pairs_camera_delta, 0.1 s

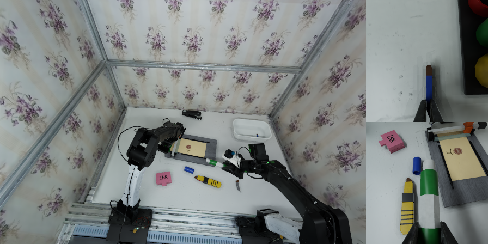R 214 227 803, -71 19 68, 39 -70 60, 24. L -147 170 992, -50 48 72, 24 -73 65, 6. Camera 889, 1 -65 -76

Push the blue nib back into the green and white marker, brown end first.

R: position x=+0 y=+0 z=+0 grip=-10 | L: position x=+2 y=-13 z=-14 rotation rx=+1.0 ry=+0.7 rz=-0.4 grip=-3
